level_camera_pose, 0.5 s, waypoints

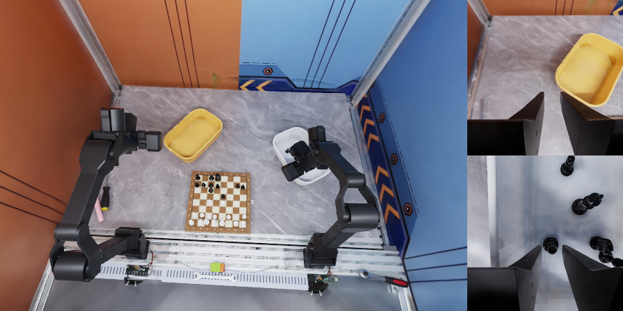R 275 902 427, -12 97 22, 88 0 48, 22. L -303 705 447, 3 75 67, 100 0 -5, 17. Camera 940, 1 88 47, 100 -1 0
R569726357488597522588500548022 L424676362503575567600500495017

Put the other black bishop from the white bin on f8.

R568727357488597522588500547003
